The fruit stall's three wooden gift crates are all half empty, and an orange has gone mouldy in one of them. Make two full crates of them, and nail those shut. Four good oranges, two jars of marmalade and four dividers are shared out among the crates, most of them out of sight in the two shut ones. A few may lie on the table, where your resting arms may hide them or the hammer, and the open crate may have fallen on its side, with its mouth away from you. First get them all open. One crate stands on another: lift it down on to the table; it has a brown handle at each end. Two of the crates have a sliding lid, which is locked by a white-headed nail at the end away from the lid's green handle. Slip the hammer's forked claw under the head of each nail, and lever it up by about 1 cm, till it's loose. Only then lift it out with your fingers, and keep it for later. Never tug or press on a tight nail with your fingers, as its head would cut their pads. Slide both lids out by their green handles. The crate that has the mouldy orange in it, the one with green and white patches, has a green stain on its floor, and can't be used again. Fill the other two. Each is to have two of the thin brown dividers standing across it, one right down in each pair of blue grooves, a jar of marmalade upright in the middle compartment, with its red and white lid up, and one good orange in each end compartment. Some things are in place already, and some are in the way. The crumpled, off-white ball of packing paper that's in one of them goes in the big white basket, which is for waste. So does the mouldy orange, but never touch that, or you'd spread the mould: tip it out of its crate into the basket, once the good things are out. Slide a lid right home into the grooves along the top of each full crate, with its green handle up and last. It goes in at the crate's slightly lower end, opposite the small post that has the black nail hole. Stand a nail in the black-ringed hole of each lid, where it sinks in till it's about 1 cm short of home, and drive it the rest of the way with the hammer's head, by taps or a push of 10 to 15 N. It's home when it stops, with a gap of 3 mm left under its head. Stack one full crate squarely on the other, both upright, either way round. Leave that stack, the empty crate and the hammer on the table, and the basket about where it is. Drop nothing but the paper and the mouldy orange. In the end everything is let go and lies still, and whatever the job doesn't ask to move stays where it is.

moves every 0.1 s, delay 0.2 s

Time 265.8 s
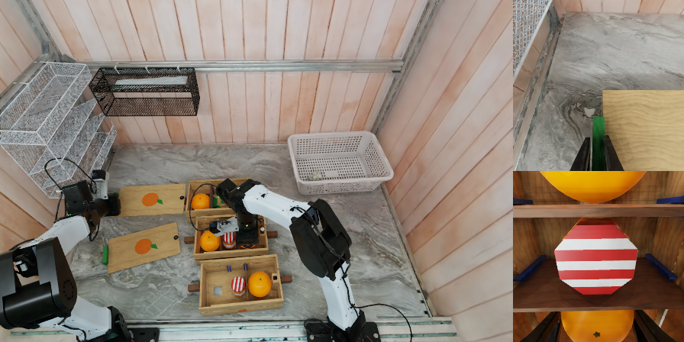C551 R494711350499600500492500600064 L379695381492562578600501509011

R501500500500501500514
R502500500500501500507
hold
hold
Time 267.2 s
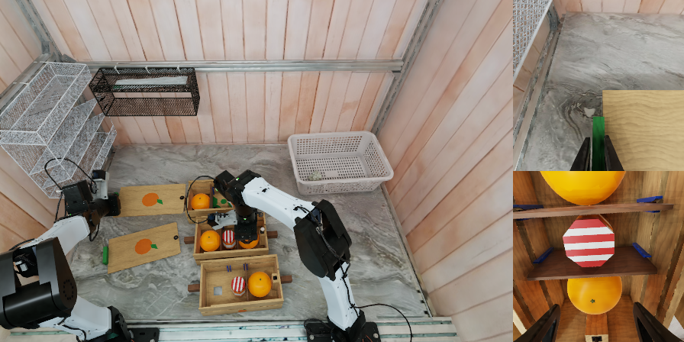C551 R493699352499600501501499600069 L379695381492562578600501509011

R507461501510538505490
R506468503511539506490
R507473504511540507490
R509481503511540508490
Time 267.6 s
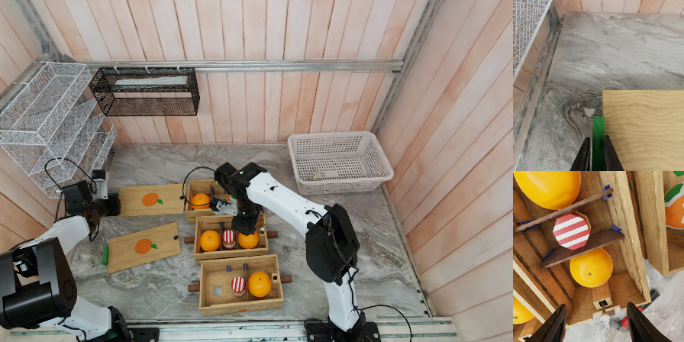C551 R495690351499600509535492593055 L379695381492562578600501509011

R509486504511540509490
R509490506512540510490
R507492509513541512490
R507495510513541513491
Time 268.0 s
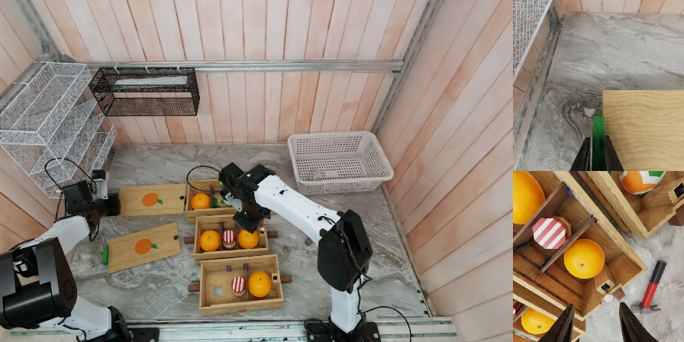C551 R499688350500599516568488573040 L379695381492562578600501509011

R507496511514541514495
R507497511513539514500
R508498511513537514500
R506497511512531513500
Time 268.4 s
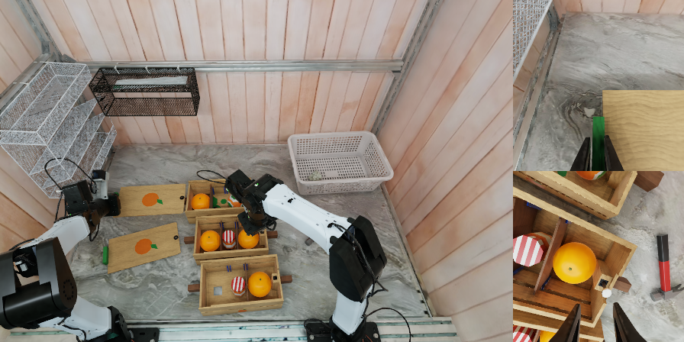C551 R503691349500597523591490541032 L379695381492562578600501509011

R504496510511525511500
R501493511510519509500
R501492511509514507500
R500490510508509505500
